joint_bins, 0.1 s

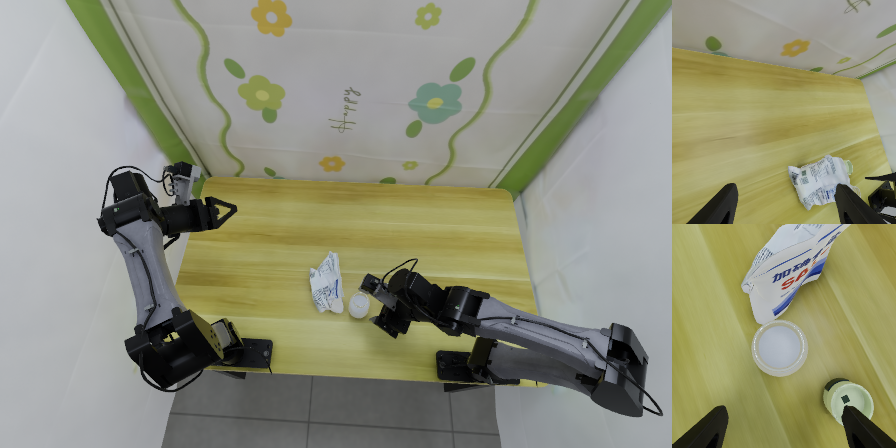R joints 64 61 39 -34 0 -2, 115 -57 103, 23 50 -83, 92 -40 1, 79. L joints 31 71 72 -72 53 22, 270 322 257, 58 -57 -58, -20 -79 58, 67. Camera -121 42 946, 47 2 -88, 6 -100 0

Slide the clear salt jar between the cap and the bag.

128 128 128 128 128 128 221 128 128 128 128 128 128 189
